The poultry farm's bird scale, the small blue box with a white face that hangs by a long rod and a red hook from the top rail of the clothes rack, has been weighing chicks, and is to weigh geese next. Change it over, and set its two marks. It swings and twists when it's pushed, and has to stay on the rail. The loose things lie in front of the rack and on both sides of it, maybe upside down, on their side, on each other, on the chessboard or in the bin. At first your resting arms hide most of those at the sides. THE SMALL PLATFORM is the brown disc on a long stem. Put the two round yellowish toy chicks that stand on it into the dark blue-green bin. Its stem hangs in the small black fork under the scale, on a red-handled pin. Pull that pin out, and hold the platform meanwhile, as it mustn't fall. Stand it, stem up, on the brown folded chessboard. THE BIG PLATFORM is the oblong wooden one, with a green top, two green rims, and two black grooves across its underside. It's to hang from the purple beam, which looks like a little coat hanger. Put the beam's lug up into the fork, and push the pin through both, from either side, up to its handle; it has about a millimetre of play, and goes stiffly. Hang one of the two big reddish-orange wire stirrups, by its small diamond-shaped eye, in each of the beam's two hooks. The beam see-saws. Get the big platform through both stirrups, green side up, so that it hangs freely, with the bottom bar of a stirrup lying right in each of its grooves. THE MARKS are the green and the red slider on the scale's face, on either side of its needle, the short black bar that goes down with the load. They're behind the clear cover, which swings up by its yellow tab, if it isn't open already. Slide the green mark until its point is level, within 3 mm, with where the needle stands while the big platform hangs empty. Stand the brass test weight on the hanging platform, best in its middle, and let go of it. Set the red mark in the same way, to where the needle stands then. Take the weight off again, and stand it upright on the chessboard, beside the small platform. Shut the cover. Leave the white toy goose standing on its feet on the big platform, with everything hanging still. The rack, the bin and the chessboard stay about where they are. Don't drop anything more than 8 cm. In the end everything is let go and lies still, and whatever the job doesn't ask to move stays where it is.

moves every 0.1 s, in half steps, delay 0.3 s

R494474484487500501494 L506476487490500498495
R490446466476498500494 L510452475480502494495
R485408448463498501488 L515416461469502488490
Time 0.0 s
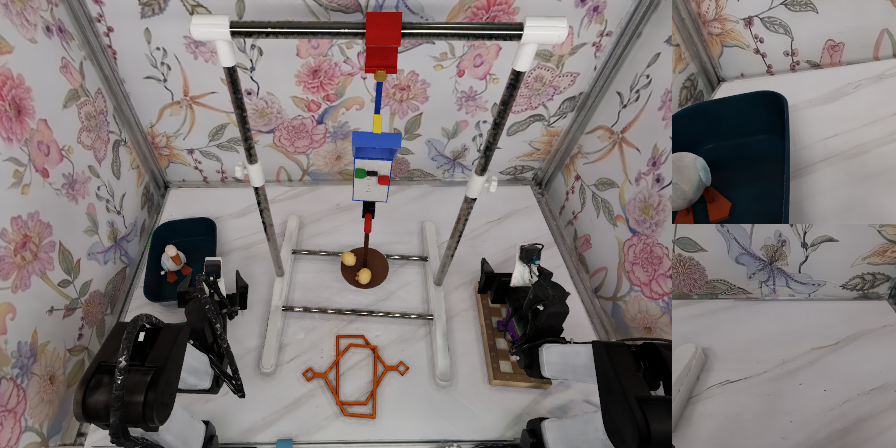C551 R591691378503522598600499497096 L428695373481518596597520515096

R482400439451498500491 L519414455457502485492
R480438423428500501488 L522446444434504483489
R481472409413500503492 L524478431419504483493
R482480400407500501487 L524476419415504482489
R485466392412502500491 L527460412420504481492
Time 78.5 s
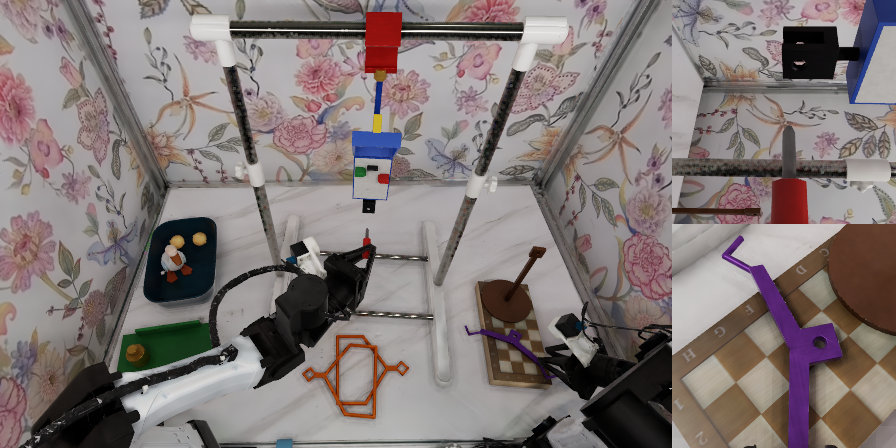C551 R602705329449569551573502569030 L514649356560502580500400502013

R496520512505504503500
R493520510505502503500
R493520510505502503500
R492514509506502502500
R492508509506502502500
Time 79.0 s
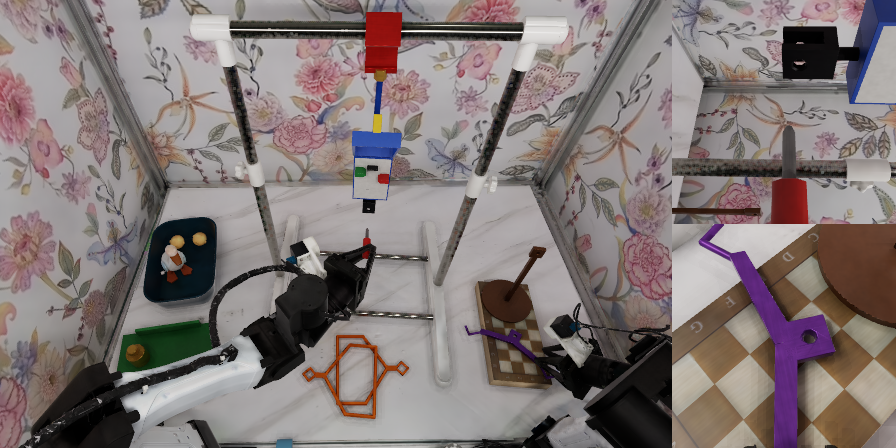C551 R603709330451570553574501567030 L514649356560502580500400502013

R493504510506502502500
R492502509507502505500
R492502509507502505500
R490502508505502506500
R491500506
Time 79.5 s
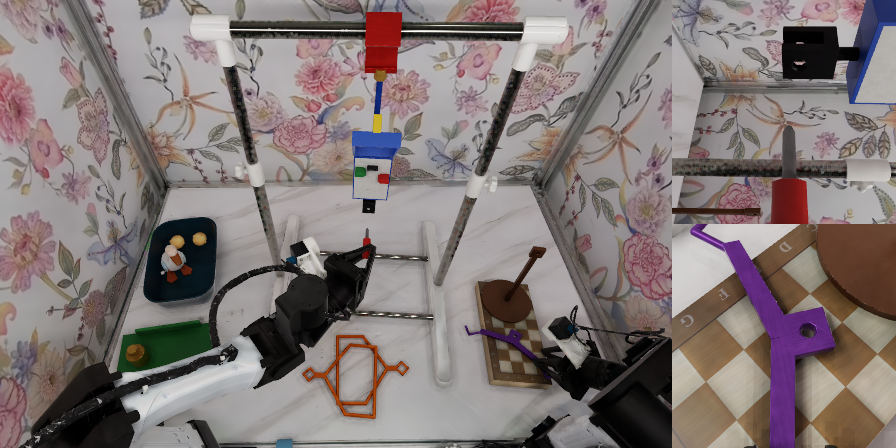C551 R603711331452570553575501567030 L514649356560502580500400502013

R495498507
R498498503
hold
hold
hold
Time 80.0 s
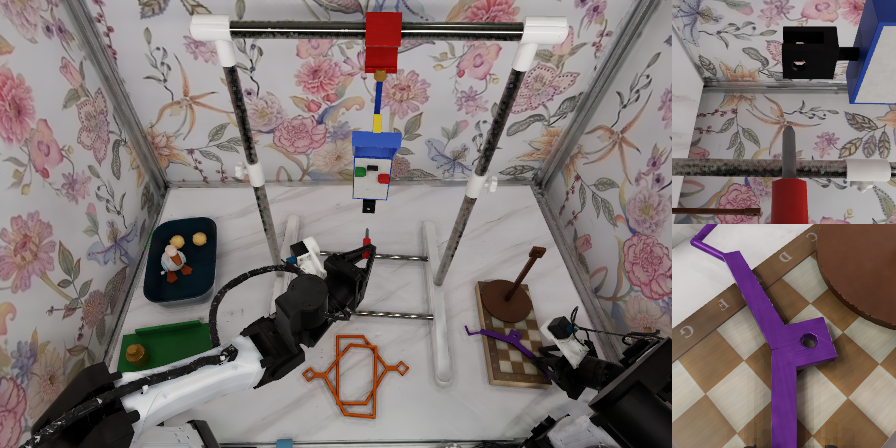C551 R602712332451567555575501566030 L514649356560502580500400502013

R500508497
R501514498
R501516498
R503516500
R504516501
R504516501
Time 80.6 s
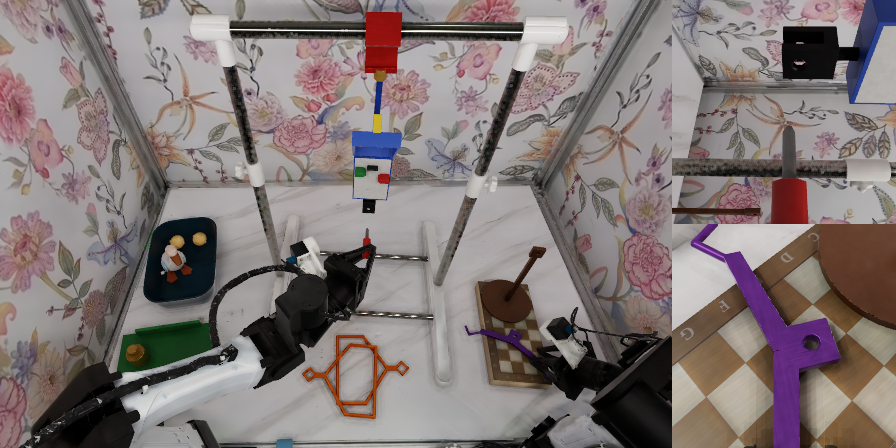C551 R601712331450567555575502566030 L514649356560502580500400502013

R506514499
R505514496497498493500
R500500500500500500500
hold
hold
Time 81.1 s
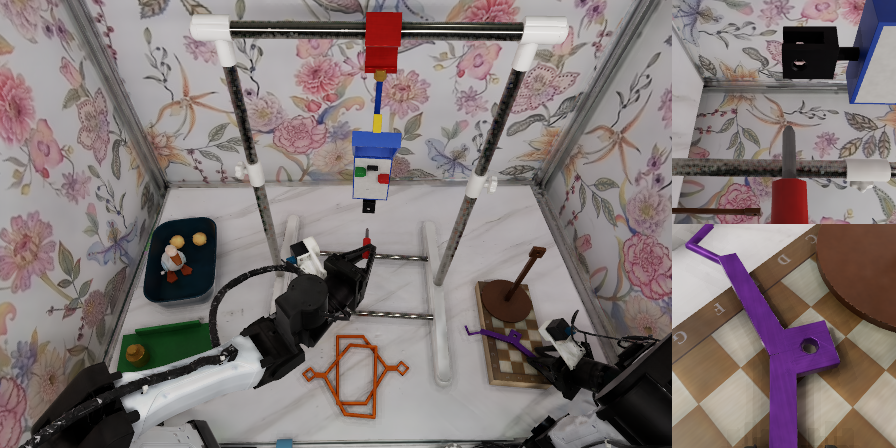C551 R601714332449565557576502565030 L514649356560502580500400502013

hold
R502500497496498495500
R504498491494498491500
R504498491493498493471
R506500492493498493471
R505502493493498495489
R505502496495498494490
R505502496495498494490
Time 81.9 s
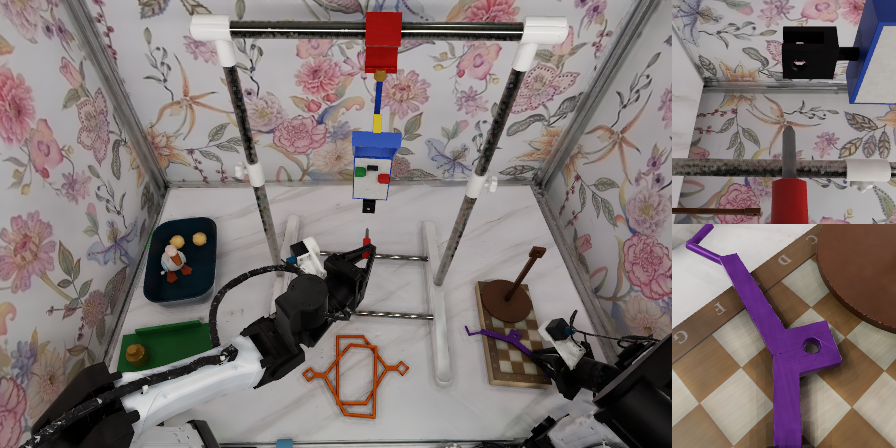C551 R601713332450565557575501566011 L514649356560502580500400502013

R506502495495498494490
R506502495496498495490
R506502495496500495490
R505502496
R505504496
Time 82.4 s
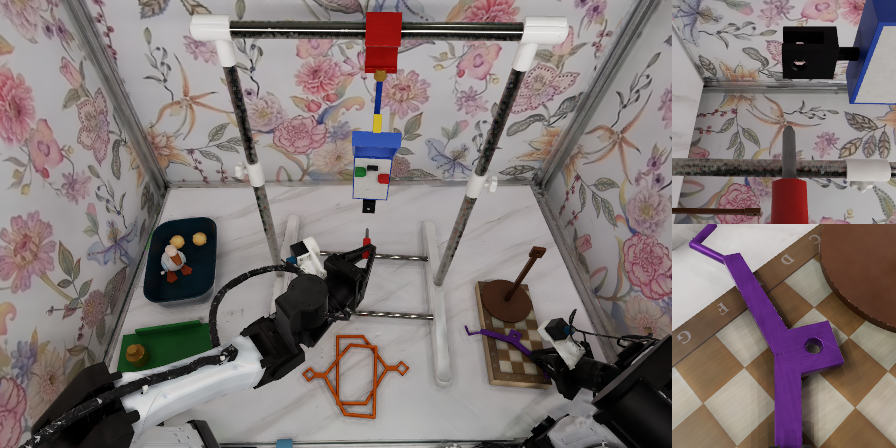C551 R601713332450566556575501566011 L514649356560502580500400502013

R504504498
R504504498
R503504500
R503504500
R503504500
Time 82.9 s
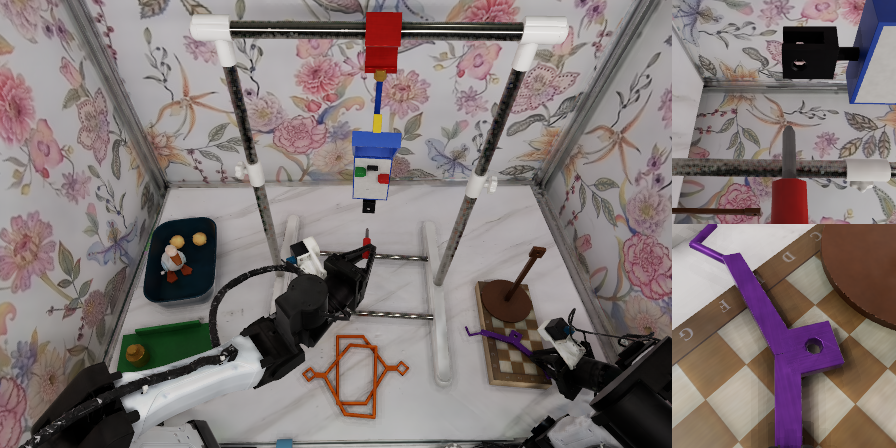C551 R601713332450567555575501566011 L514649356560502580500400502013

R503504500
R503504500
hold
R503504500
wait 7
R502478501 L500496510
R500452500 L502492521
R494424505504498498490 L505486528
R482404509510498500490 L506482536
R467418509512498511490 L509488526
R448434512517498517490 L509498516
R434448518522496518490 L509506508
R426446526530494516490 L507506507
R422444531536494515490 L507506507
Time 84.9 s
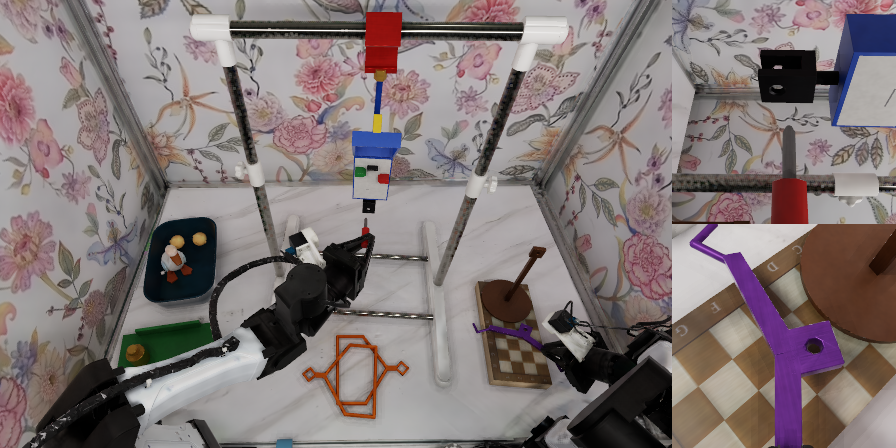C551 R604705332458572555573490568011 L513646360559500581499400500013

R426442536539494517490 L506506509
R429442539542494517490 L505504506
R429440539542492517490 L504504505
R430440537542490517490
R430438537540490516490
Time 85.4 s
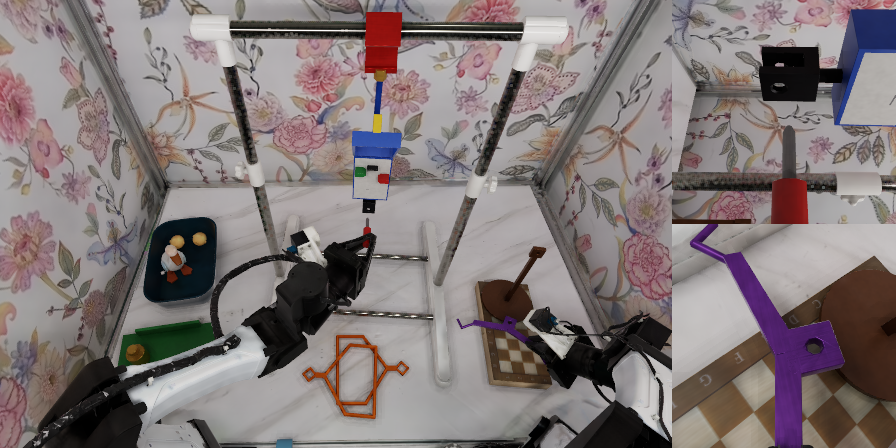C551 R594701335459569560568478570011 L514647360560501580499400501013

R430440534540488516490
R432442531539488515490
R438446530536488511490
R442444530536488508490
R442446530534488507490
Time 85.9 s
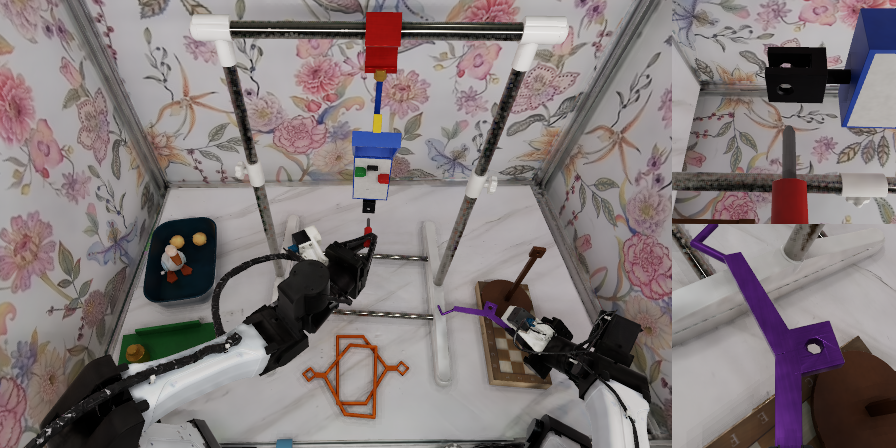C551 R584696340458556571563462568011 L514647361560502580500400502013

R445444530535488505490
R445444530537488504490
R446444528538488502490
R446442528539488500490
R446438528540488501490
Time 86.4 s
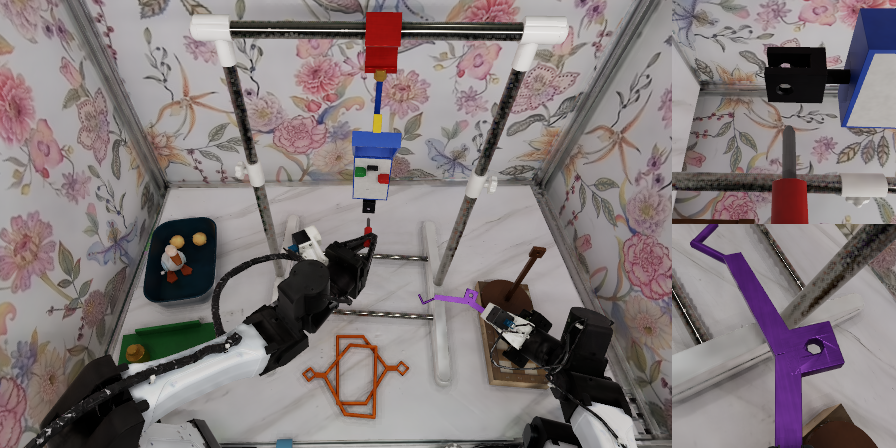C551 R575691345455546577558450564011 L514647361560502580500400502013

R446438528540488501490
R445440527540488501490
R446438526542488500490
R446432526543486501490
R446430526544486499490
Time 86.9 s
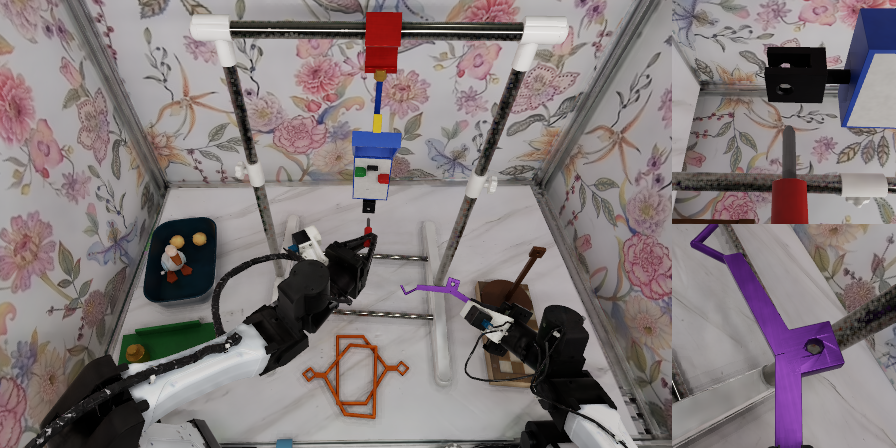C551 R565687350452534581550435557011 L514647361560502580500400502013

R442428523546484498490
R441426522548482497490
R440424519548482497490
R440422519550482498490
R439414518552482499490
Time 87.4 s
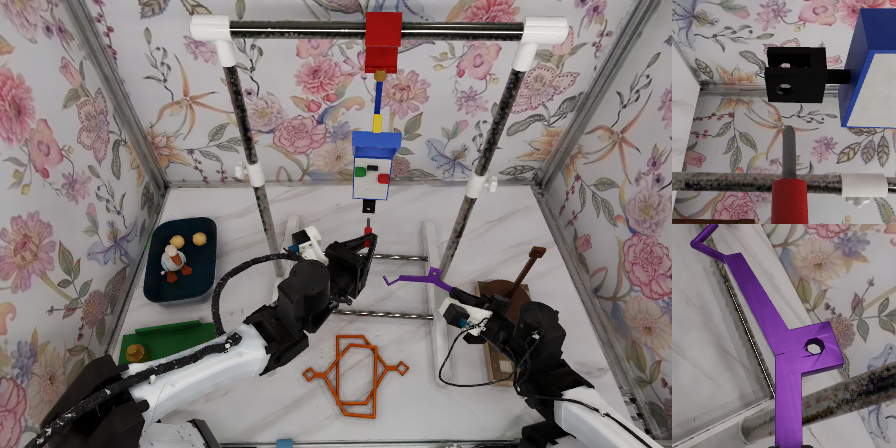C551 R557685355451526583545426550011 L514647361560502580500400502013

R437410520553482498490
R437404520554482499490
R434396522556480500490
R434394522555480502490
R433398519553478501490
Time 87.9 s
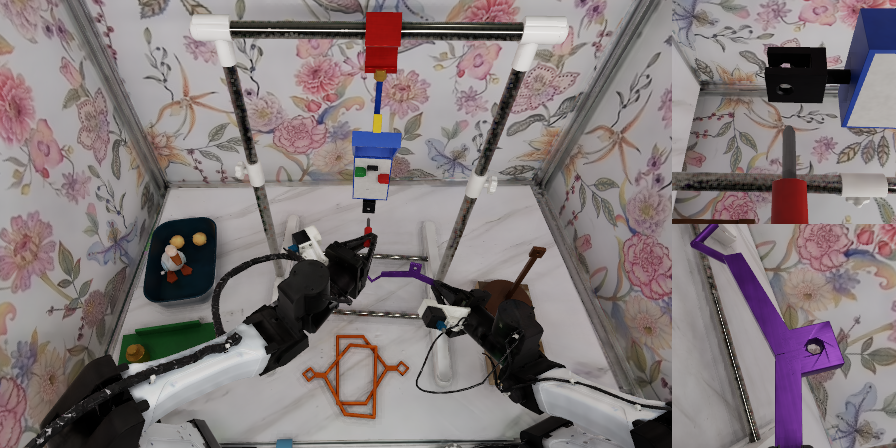C551 R548684359447519583535416541011 L514647361560502580500400502013

R434400515553478501490
R434406515552478499490
R433410512552478499490
R432410511552478499490
R441410518546480500490
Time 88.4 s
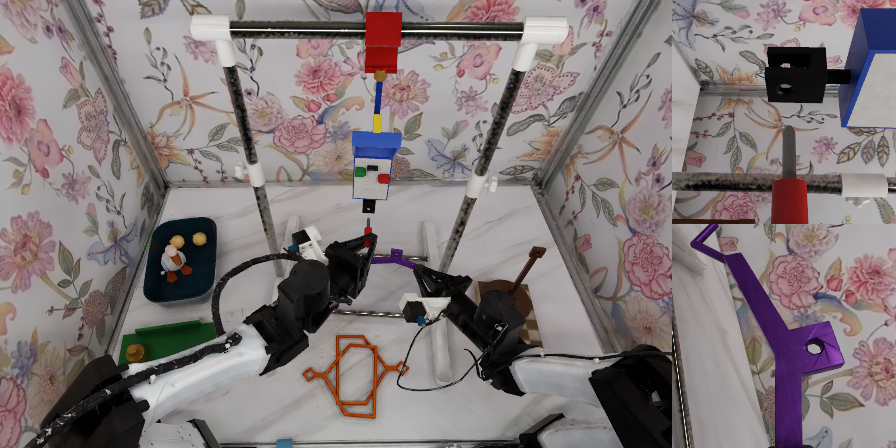C551 R538678365443506582527407526011 L514647361560502580500400502013

R452412523540480501490
R461418521534482504490
R468432512527482504490
R475444507520482502490
R480450508518484503490
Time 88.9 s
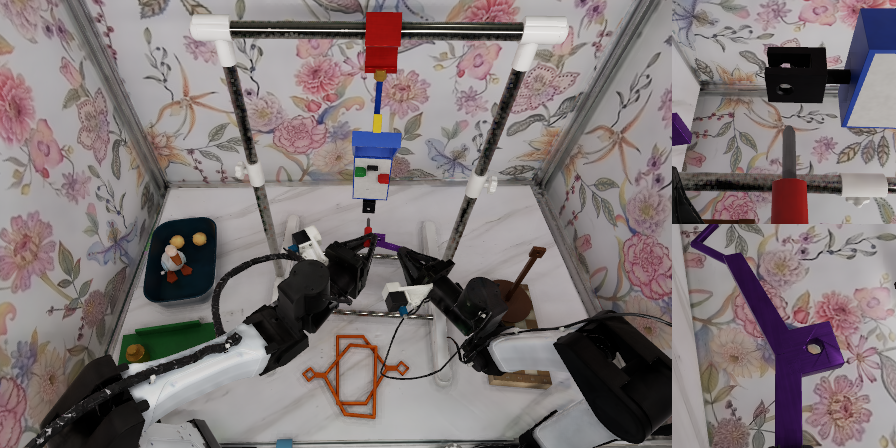C551 R529671372439493579522403508011 L514647361560502580500400502013

R480452508515484503490
R478458507512484504490
R479462505510482502490
R481462506510484502490
R479464505509484501490
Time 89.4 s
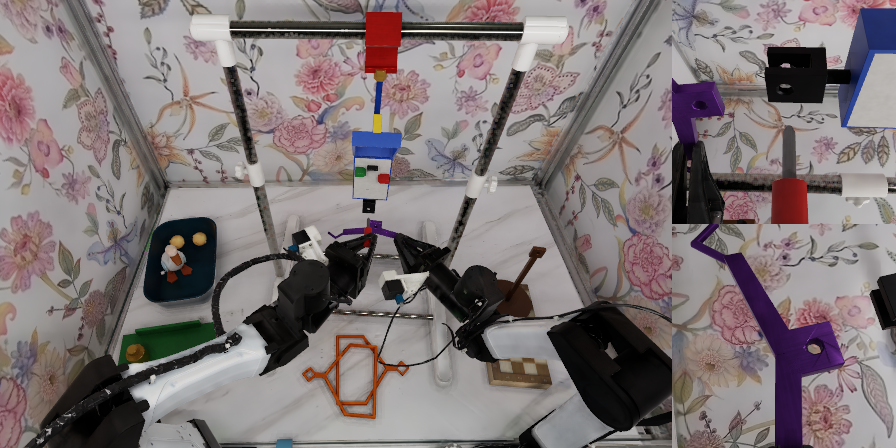C551 R528666376439489578522402503011 L514647361560502580500400502013

R480468498509484501490
R480470494509484501490
R481472492509484501490
R481472492509484501490
R482472490510484502490
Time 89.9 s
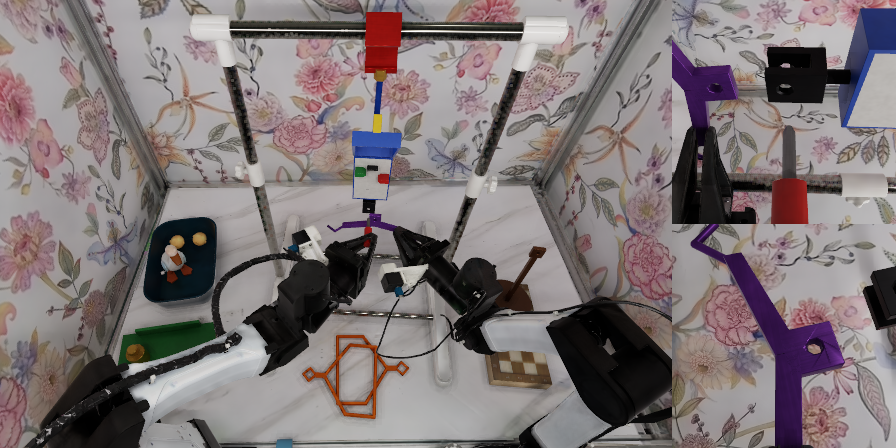C551 R528665379439488578522402502011 L514647361560502580500400502013

R482470490510484502490
R482472490509486501490
R487476491508488503490
R491484492506492502490
R497490493503496502490
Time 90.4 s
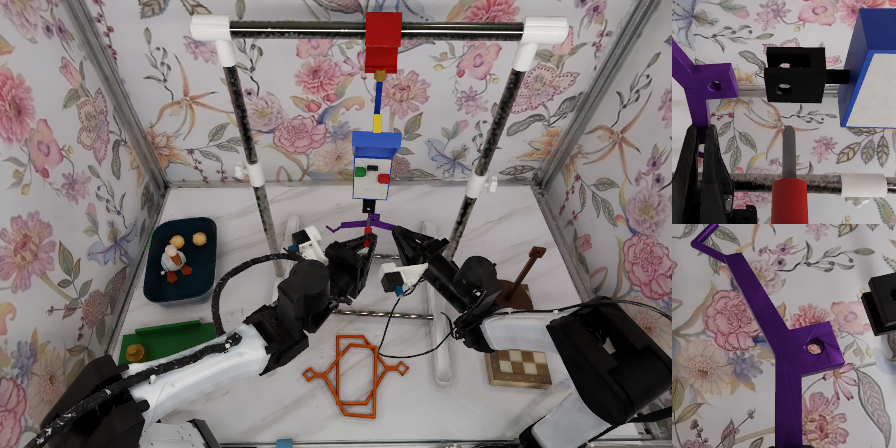C551 R527664379436487576522402502011 L514647361560502580500400502013

R500494497
R501496498
hold
hold
hold
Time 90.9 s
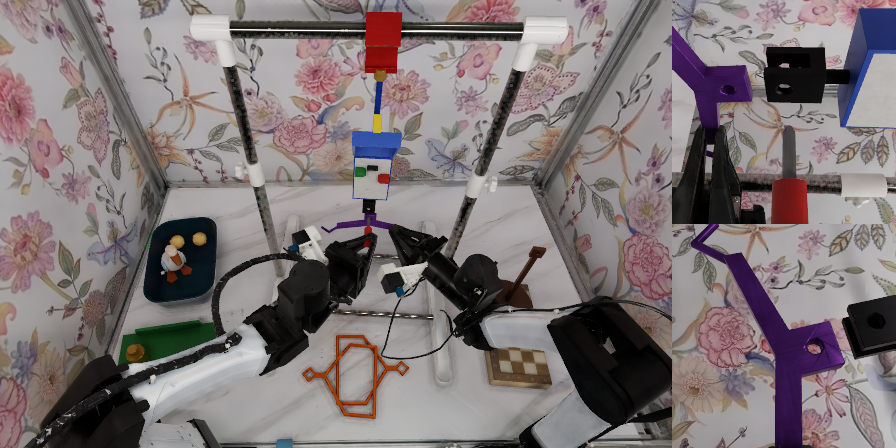C551 R525662378433485573522402500011 L514647361560502580500400502013

R499496502 L499500504
R496494502 L499502512
R493492503 L500502517
R491490506 L503504517
R494492505 L506502509
R497498505 L506500502
R498504503 L505498496
R498504503 L505498496
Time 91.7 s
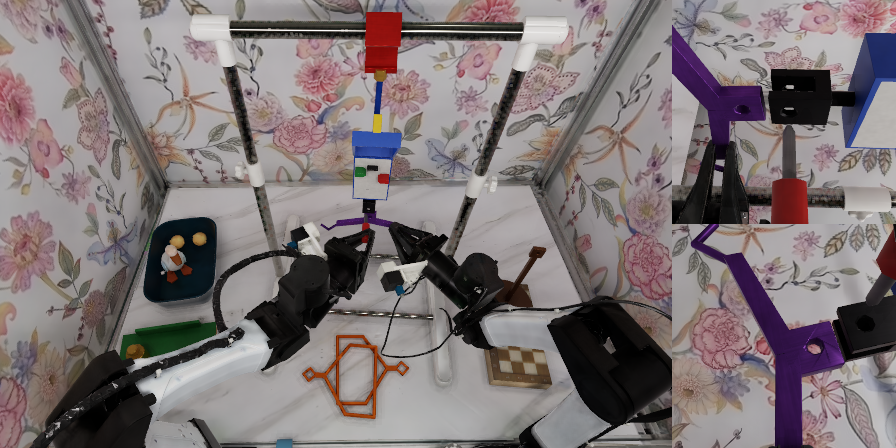C551 R525660378433484572523403499011 L514648363559502581500400502013

R496504502 L505498496
R496502502 L504498498
L504500498
hold
hold
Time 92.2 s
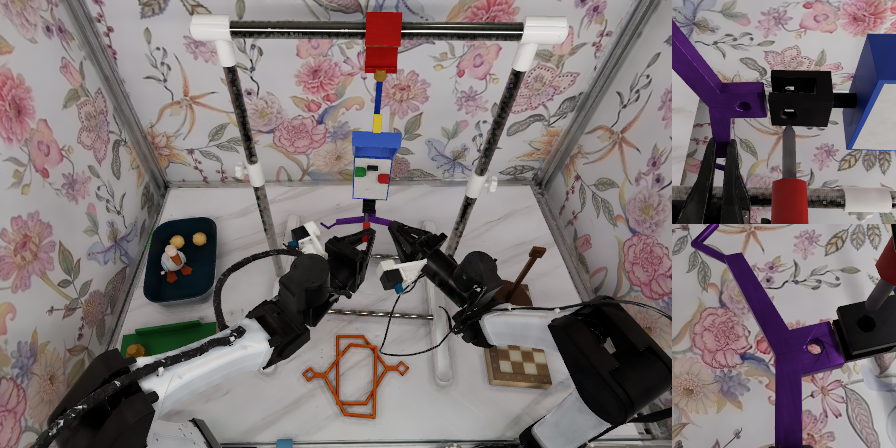C551 R525660379433484573523403500011 L514648364559502581500400502013

hold
R501496498
R501496498
R501496498
hold
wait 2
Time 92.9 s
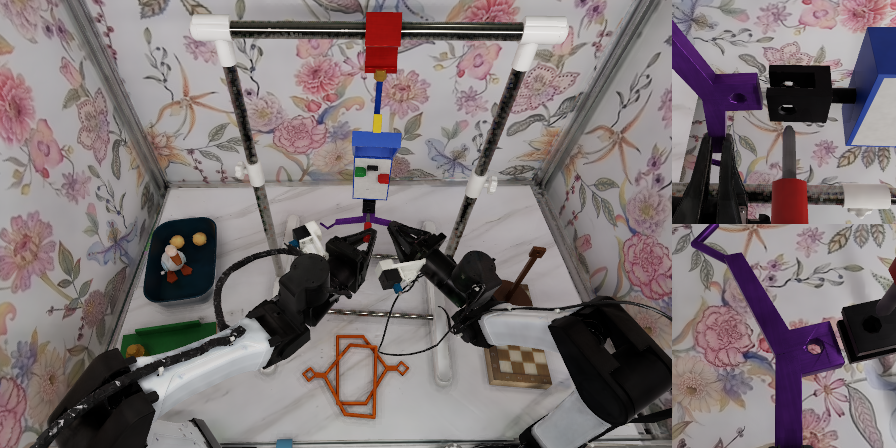C551 R524660379434485573522403500011 L514648364560502580500400502013

hold
R497500498
R496498495
R496498495
R497498498
hold
R500504500
R500504500
R500504500
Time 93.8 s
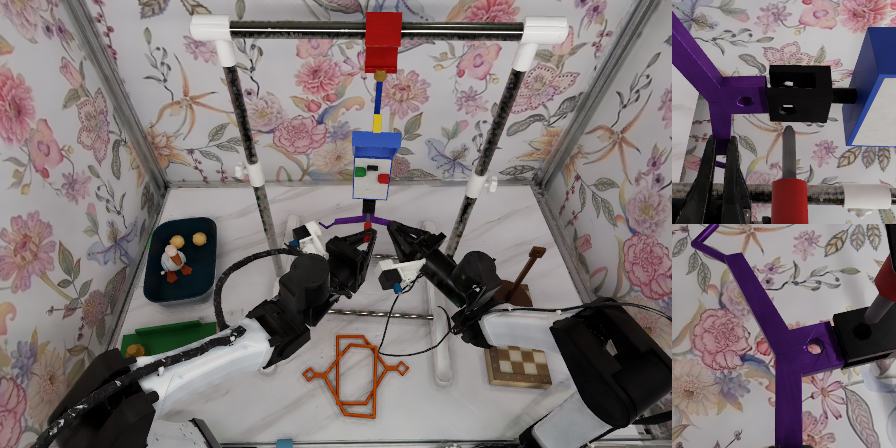C551 R524659379433484573523403500011 L514648364560502580500400502013

R500504500
R500504500
hold
hold
R500504500
R500504500
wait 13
R500500500
R500494500
R500490500
R500484500
R500474500
R501464498
R500462500505500503490
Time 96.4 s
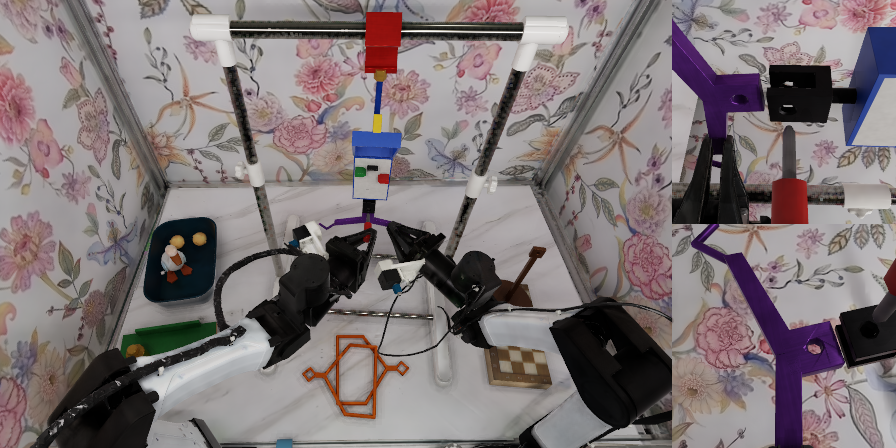C551 R524660379433486573522403501011 L514648364560502580500400502013

R499458502507500505490
R499456502507500505490
R499458502505500503490
R500460500505500503490
R500464500505500503490
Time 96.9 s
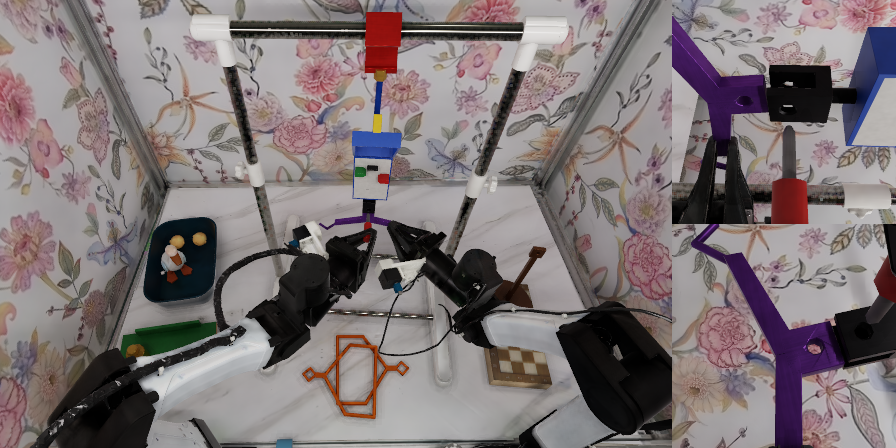C551 R524659378433487573522402502011 L514648364560502580500400502013

R499470502505500503490
R499472502505500503490
R499470502507500505490
R500474500505500503490
R500482500
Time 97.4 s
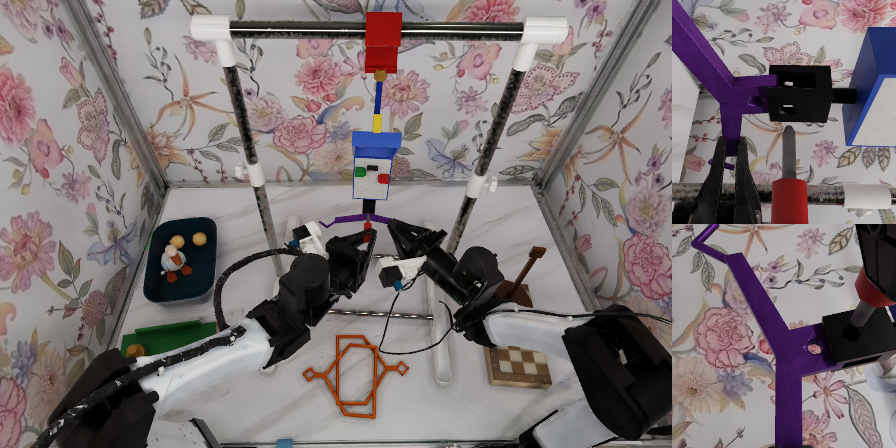C551 R524658378433487573522402502011 L514648364560502580500400502013

R500490500
hold
hold
hold
hold
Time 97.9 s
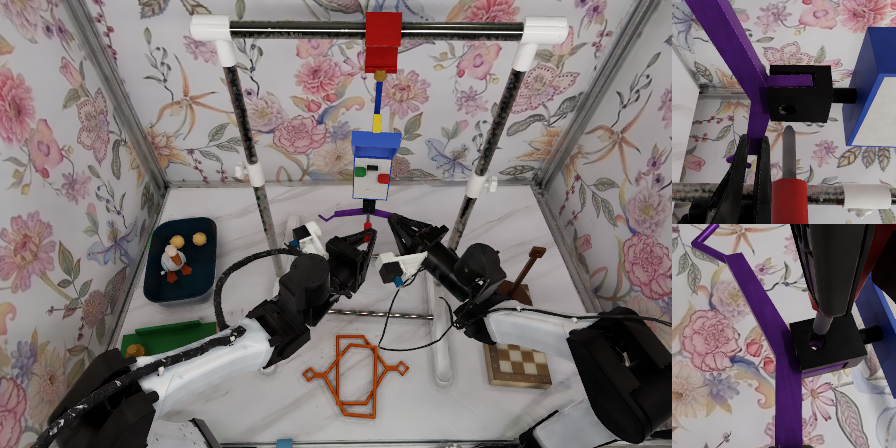C551 R524654379434484573523403500011 L514648364560502580500400502013

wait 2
L501500506
L502500511
L502498511
L501494508
L502486504
L504484505
L503484507
L503484509
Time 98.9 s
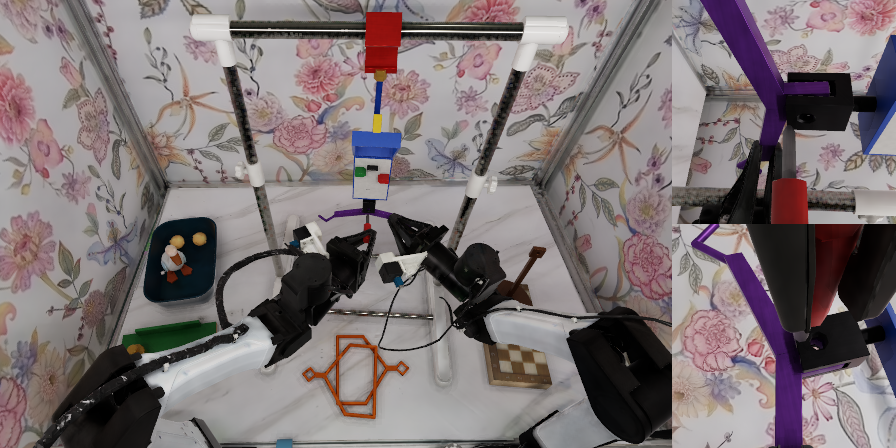C551 R524654379434484573523403500011 L514650365559503580502400503013

L503480509
L503478509
L504478508
L504480505
L504480505
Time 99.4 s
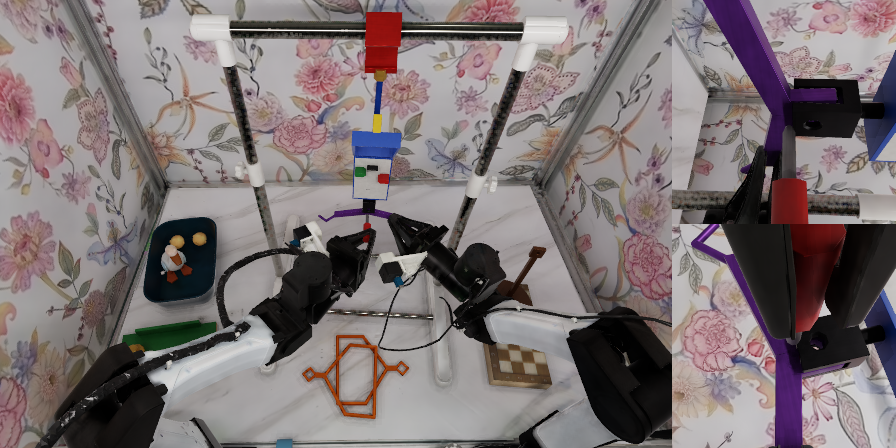C551 R524654379434484573523403500011 L514651366559504581502400503013

L504480505
L502480504
L503482502
L500488503
L499492502
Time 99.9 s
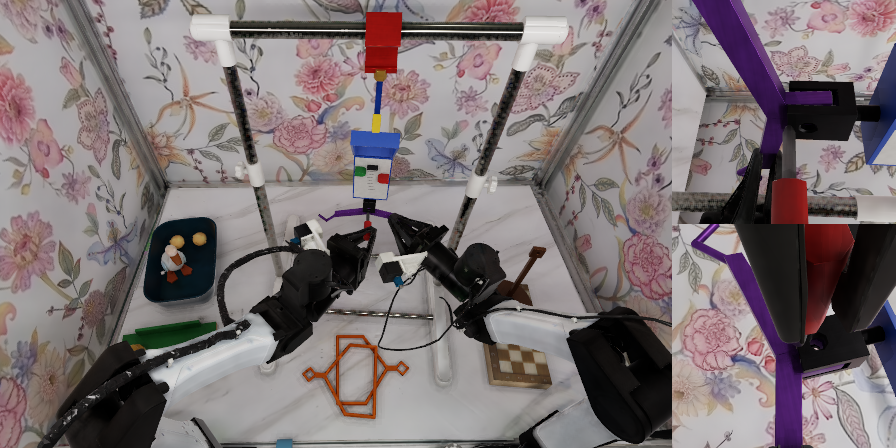C551 R524654379434484574523403500011 L515650366560503580501400503013

hold
hold
hold
hold
hold
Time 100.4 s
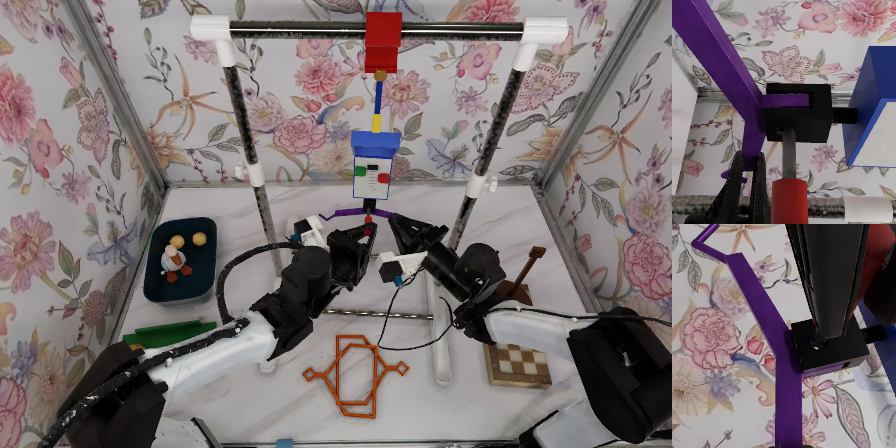C551 R524654379434484574523403500011 L515647367560501580500400502013

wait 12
L501502506
L501502513
L502504518
L503502524
L502496528
L502494528
L502496521
L502496521
L502496521
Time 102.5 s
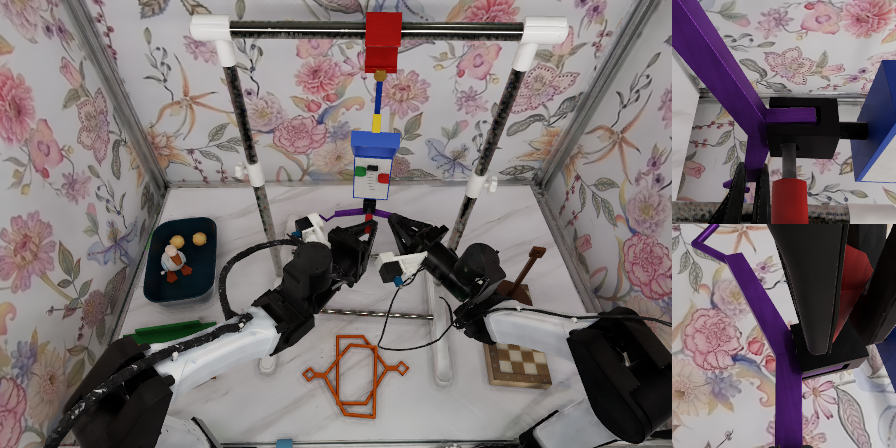C551 R524654379434485574523403500011 L515648369560502580500400502013

L501496520
L502498521
L500498524
R498500496 L500498524
R495500494 L497498522
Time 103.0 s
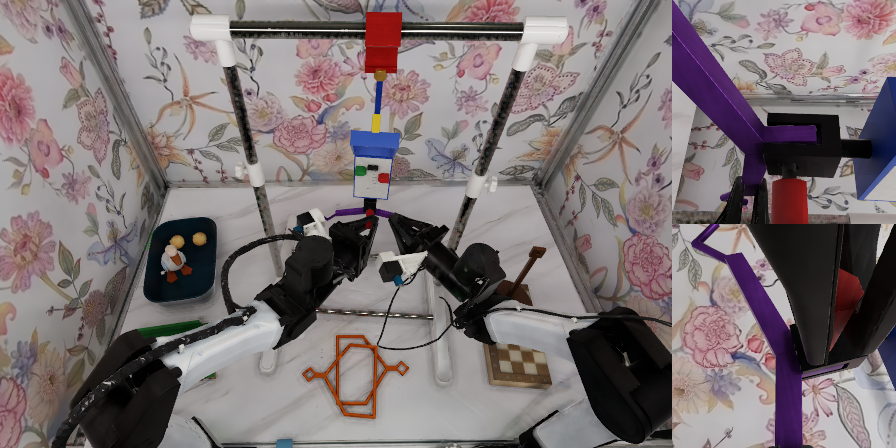C551 R524654379435485574523403500011 L516648372561502580500400502013

R493500493 L496498517
R495500494 L496498517
R495500494 L497498515
R496500495 L498498513
R496500495 L496498512
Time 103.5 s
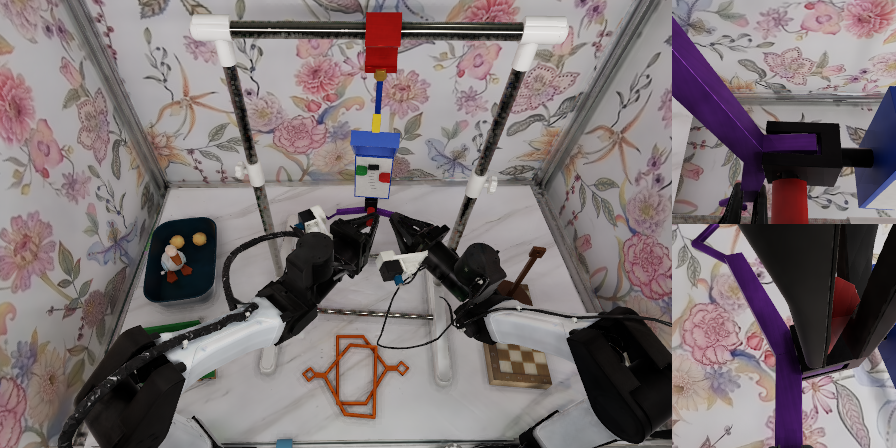C551 R525654379435485575523403500011 L516648373561502579500400502013

R495500494 L496498509
R495500494 L495498507
R495500494 L495498507
R493500493 L495498507
R495500494 L495498507
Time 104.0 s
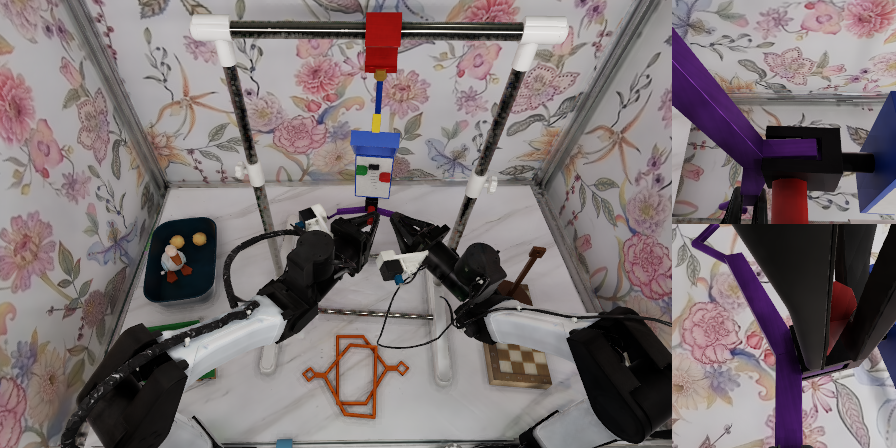C551 R525654380436484575523403500011 L517648374561502579501400502013

R495500494 L494498501
R495500494 L493498495
R495500494 L495498489
R495500494 L494498488
R495500494 L492498490
R495500494 L492498490
R493500495502496501525 L492498490500496500523
R495500494502496501525 L494498488500498500523
R498502499500500500519 L494498488500498500519
R526512525496516499500 L496500488
R535516534493522500500 L498502489
R535516534493522500500 L500506493
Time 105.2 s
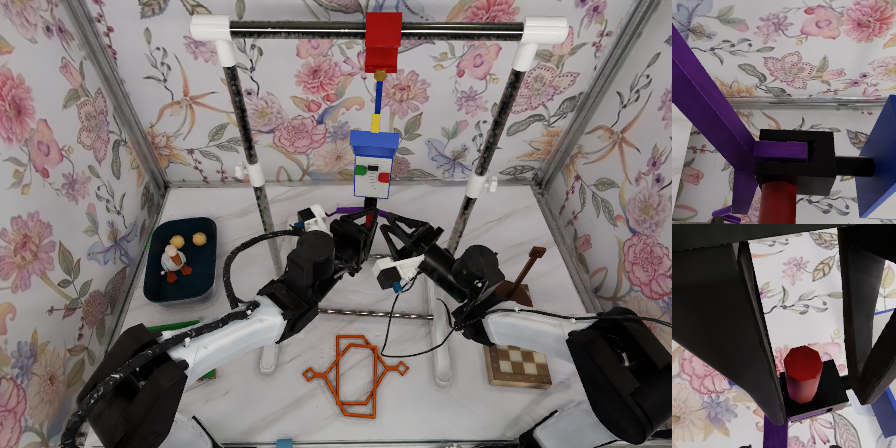C551 R520652375428482567524403499034 L516648374560502580501400502035

R528514529493520500500 L502506494
R520514521493516500500 L502504497
R511512515494510498500
R508510510496506499500
R504506505
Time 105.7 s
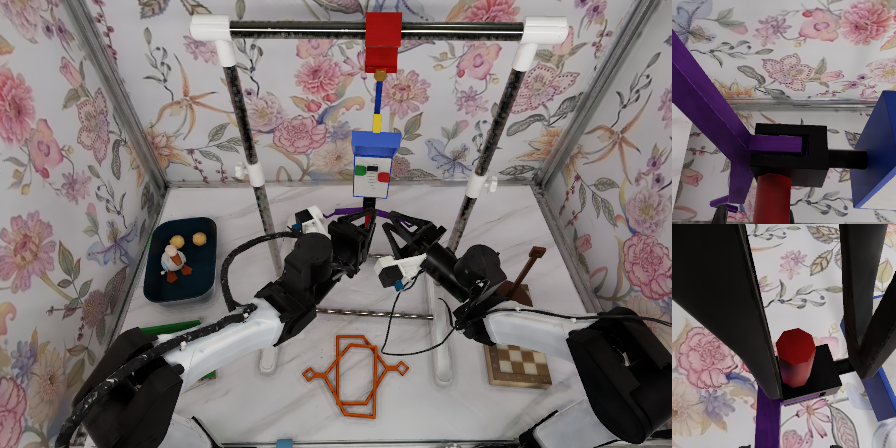C551 R522653377431482570524403499034 L515648373559502580500400502035

hold
hold
hold
hold
hold
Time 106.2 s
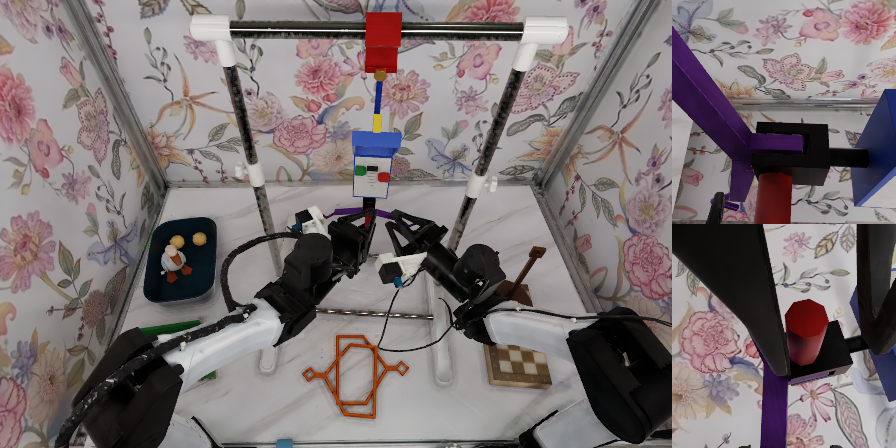C551 R524654378434484573524403500034 L515648373559502580501400502035

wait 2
R513504482 L488498482
R528508466 L475498463
R537504440 L467500438
R536480420508498503500 L467498426
R528468417511496505500 L471502429
R515480425503500500500 L467510443500496510500
R502500433492502494500 L462516457502494518500
R490514444482506490500 L459522471503496527500
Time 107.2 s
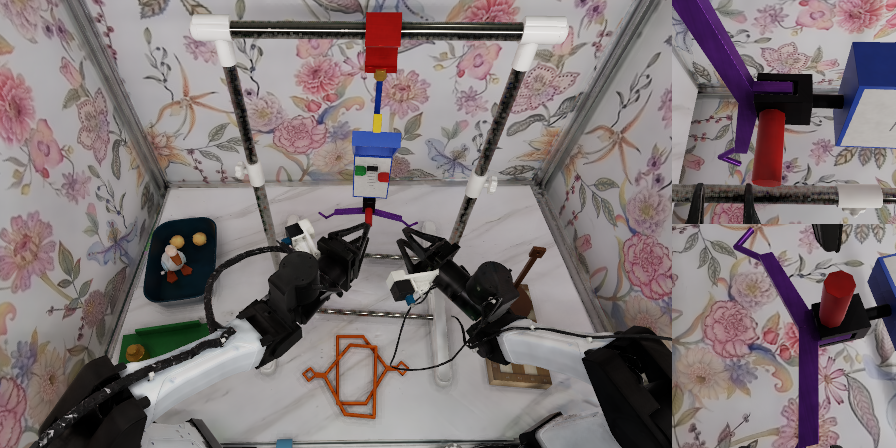C551 R530659370435487574522403503034 L511647362562500579500400501035

R490526459476510486500 L460526484506496533500
R491538472471514482500 L461532493505498538500
R492544477468516480500 L463536494506500541500
R493536478469516481500 L462536495506500541500
R493524478473518483500 L464534492504502539500
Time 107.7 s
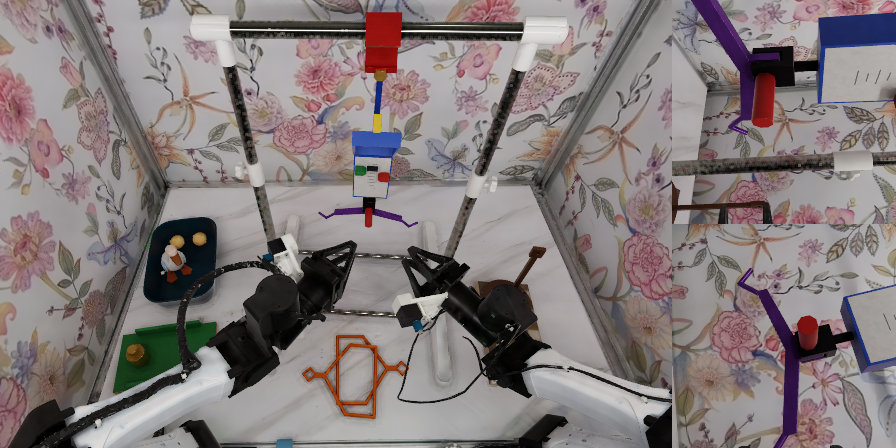C551 R530657357434492575520402508034 L504645352561502579508400496035

R495514479475518487500 L467534492504502539500
R495510479475516487500 L467534492504504539500
R498510479475518487500 L467534492504504539500
R497506476476516488500 L464534492504504539500
R495508472475516487500 L465534490504504539500
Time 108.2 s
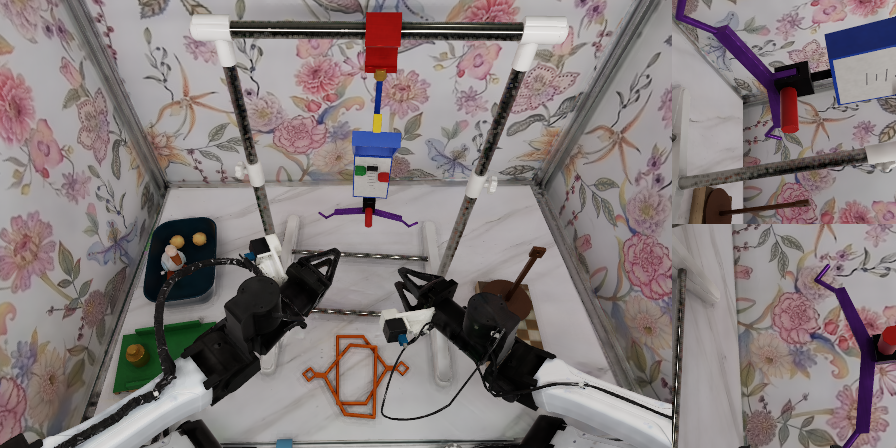C551 R526666351439515578509404526034 L496648350560510580528404491035

R495508472475518487500 L464534489504504539500
R495508472474518489500 L464534489506504541500
R495514472475518487500 L464532489506504541500
R498518474473518486500 L465532490504504539500
R498514472475516487500 L465530490504504539500
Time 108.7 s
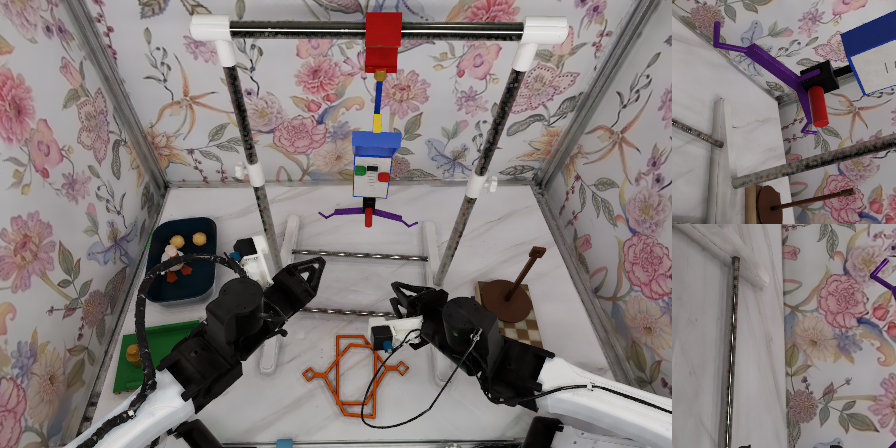C551 R524670346447534578503409541034 L489650348558518580546413486035

R497510473476516488500 L465528490505504538500
R496510471475516490500 L465522490506504536500
R495512469474516489500 L465518490506504536500
R496512468474514489500 L465518490506504536500
R494512467475514487500 L464518489506504536500
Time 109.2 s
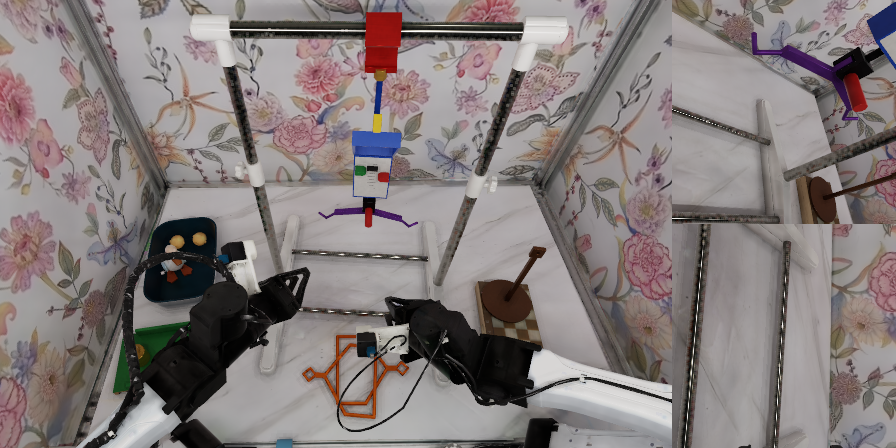C551 R521675340457552574498417556034 L481653345554526580563425481035

R495514465475514487500 L464512489506504536500
R494514464475514487500 L462510491508504537500
R495514465473514486500 L464508489508504537500
R495512465475514487500 L464504489509504536500
R495512465475512487500 L464500489509504533500
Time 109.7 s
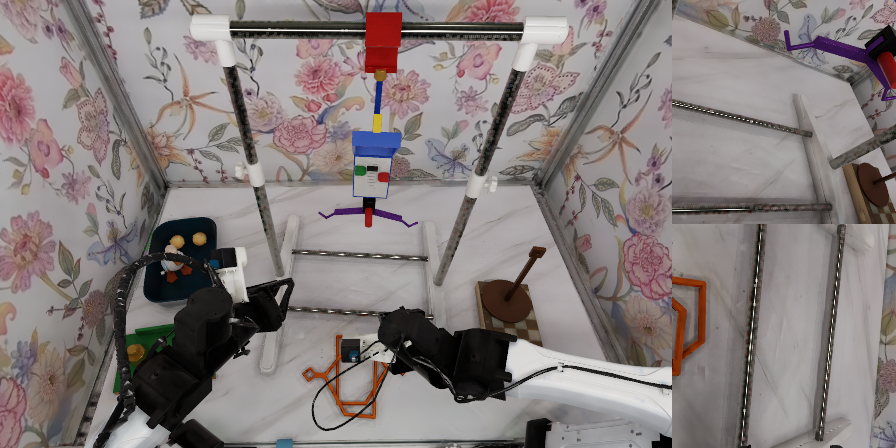C551 R518680334468567566496429570034 L474657343549533581577440477035

R494514459474512489500 L464498489509504533500
R493514458472510488500 L465498490509506533500
R492514455469510488500 L466498489509506533500
R492516455469510488500 L466502489509506533500
R492516453469510486496 L465500488510506534500
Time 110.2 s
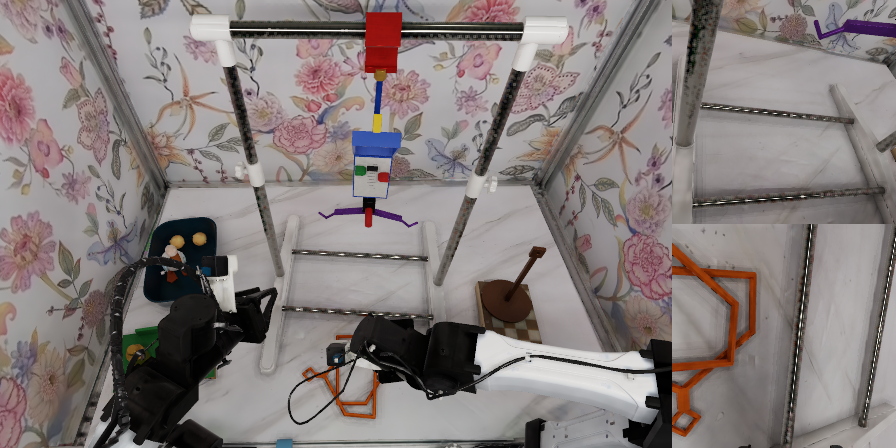C551 R516684329480579557497441581034 L466659340543538582587459474035

R493518451469510486500 L463500487509506536500
R493516451469510486500 L462500488509506536500
R495516451469510486500 L463502487509506536500
R494514452469508486500 L466498486509508533500
R494514452469508486500 L470498487509508533500
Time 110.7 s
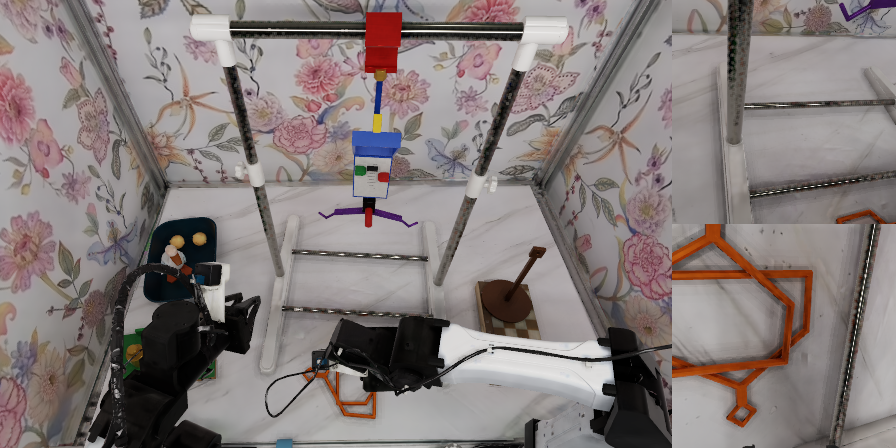C551 R513689323490589544499456590031 L458661337536541584593478471035

R495514451469508486500 L483496493506508523500
R495514448469508486500 L496494495502508514500
R493516447467508484500 L501490498503506507500
R495516448468508483500 L502488501
R500508458475504487500 L500486503
